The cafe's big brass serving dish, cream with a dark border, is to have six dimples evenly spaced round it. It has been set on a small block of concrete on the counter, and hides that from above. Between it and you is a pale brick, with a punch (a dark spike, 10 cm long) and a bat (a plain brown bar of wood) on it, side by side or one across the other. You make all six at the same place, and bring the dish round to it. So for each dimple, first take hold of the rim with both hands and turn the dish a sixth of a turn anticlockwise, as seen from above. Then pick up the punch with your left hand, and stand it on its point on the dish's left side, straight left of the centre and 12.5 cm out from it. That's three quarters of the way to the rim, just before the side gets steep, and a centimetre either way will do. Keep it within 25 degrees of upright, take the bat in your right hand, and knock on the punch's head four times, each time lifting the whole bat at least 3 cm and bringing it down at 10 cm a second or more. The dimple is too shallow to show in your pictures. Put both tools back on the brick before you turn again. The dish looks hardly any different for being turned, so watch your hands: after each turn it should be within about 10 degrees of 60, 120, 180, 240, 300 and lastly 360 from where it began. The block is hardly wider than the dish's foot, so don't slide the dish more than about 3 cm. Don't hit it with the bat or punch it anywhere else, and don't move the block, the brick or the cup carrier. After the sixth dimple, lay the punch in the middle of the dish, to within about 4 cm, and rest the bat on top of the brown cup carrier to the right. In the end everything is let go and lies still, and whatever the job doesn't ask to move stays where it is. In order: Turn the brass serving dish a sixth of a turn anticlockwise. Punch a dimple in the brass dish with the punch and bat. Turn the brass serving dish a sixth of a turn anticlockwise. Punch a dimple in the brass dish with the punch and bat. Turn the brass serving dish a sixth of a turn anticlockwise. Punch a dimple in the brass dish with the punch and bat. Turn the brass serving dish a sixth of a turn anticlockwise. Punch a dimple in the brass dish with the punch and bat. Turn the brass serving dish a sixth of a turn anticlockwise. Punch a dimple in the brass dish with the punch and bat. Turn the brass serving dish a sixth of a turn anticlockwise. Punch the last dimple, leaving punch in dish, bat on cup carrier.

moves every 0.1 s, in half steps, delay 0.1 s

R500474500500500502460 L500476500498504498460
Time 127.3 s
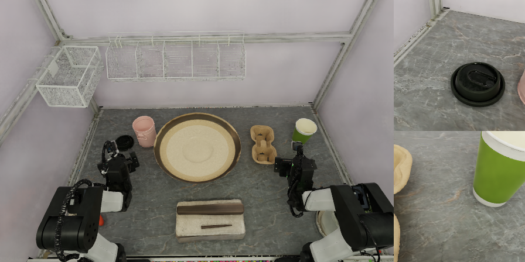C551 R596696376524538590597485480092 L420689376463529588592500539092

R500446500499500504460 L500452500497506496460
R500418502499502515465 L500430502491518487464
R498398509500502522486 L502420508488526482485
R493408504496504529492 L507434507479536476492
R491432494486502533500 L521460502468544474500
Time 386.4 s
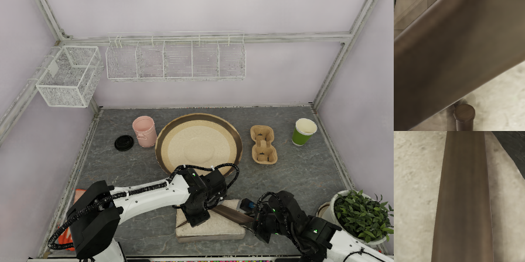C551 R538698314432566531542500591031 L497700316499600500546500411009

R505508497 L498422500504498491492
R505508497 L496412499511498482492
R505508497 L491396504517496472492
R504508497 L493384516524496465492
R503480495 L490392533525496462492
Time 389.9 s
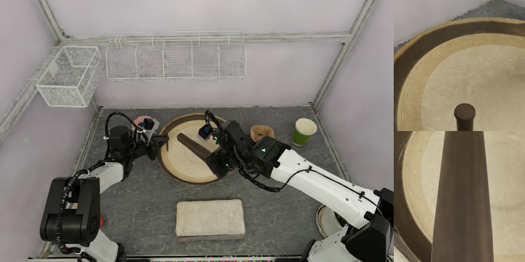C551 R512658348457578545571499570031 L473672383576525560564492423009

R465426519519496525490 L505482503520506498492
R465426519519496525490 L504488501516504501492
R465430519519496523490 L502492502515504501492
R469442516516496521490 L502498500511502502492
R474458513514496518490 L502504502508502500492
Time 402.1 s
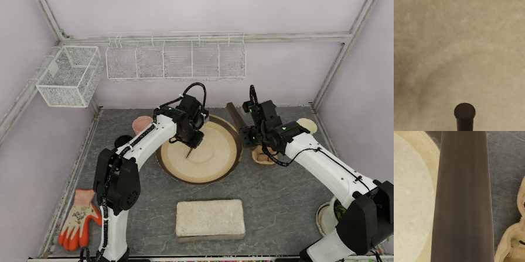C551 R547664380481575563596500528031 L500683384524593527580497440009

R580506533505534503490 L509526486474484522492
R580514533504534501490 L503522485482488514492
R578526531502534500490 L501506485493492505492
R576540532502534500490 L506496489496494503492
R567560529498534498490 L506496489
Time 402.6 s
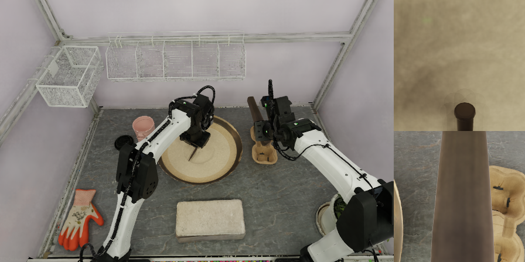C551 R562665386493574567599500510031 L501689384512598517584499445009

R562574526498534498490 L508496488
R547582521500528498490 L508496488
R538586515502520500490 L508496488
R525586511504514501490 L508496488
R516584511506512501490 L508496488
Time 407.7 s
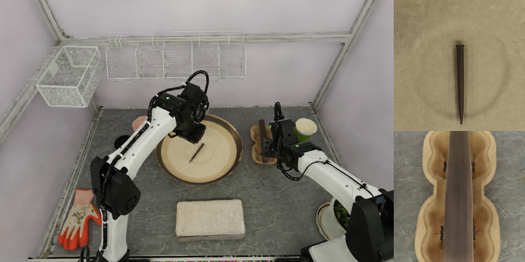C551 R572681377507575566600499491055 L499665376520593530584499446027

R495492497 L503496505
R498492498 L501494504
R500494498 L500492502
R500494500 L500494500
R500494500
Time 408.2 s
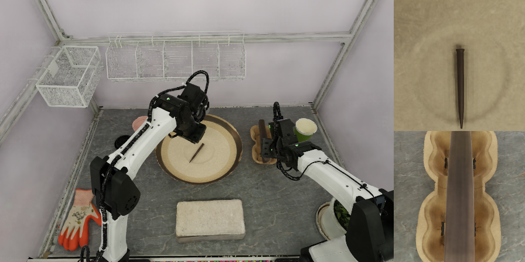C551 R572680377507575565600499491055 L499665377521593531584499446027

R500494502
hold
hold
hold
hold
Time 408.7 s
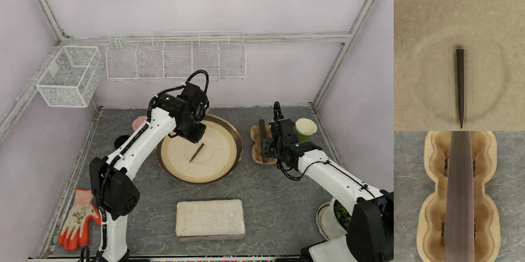C551 R572680377507575566600499491055 L499664377521592532584499446027

hold
hold
hold
hold
hold
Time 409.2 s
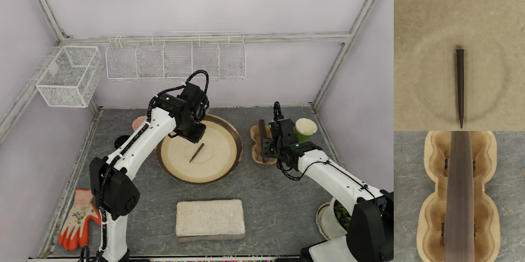C551 R572680377507575566600499491055 L499664377521592532584499446027

hold
hold
hold
hold
hold
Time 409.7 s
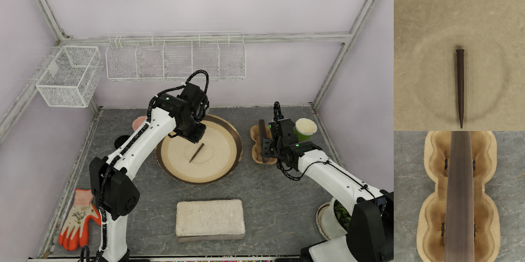C551 R572680377507575566600499491055 L499664377521592532584499446027

done
